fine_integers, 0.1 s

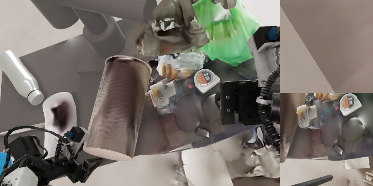R 271 -163 326, 45 48 -75, 29 -87 -39, 94. L 209 261 61, 55 -40 -73, -56 -83 2, 71. Camera 19 -172 846, 42 34 -84, 16 -94 -30
27064,-16305,32621,-25566,-2443,-7218,9400,20931,26073,6054,26087,-7897,10085,7092

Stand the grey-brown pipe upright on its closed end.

27055,-16305,32616,-25561,-2443,-7209,9400,21910,25270,5652,26450,-7763,9913,7155
